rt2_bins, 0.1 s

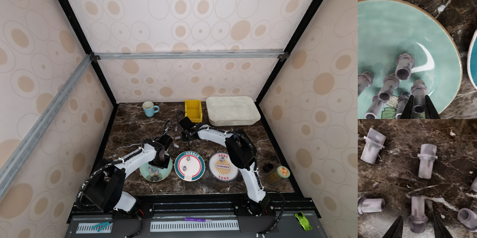R 416 8 25, 43 11 -90, 22 -98 -2, 38. L 215 169 54, 7 -3 -100, -27 -96 1, 14. Camera -107 76 877, 62 -1 -78, -2 -100 0

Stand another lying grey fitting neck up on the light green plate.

0 128 128 127 128 128 128 150 128 129 128 128 128 128 235
